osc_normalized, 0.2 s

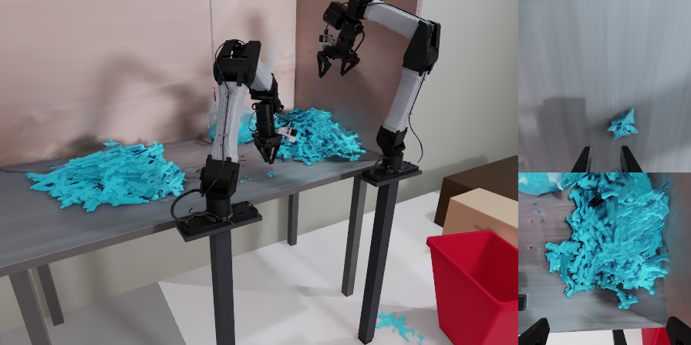R 272 -258 312, 44 -1 -90, -1 -100 0, 95. L 233 24 49, -8 -6 -100, -100 2 8, 25. Camera -767 620 505, 80 -45 -40, -49 -87 0

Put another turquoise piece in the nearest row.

[0.000, 0.000, 0.000, 0.000, 0.000, 0.000, -1.00, -0.012, 0.013, -0.077, 0.043, 0.036, -0.005, 0.46]
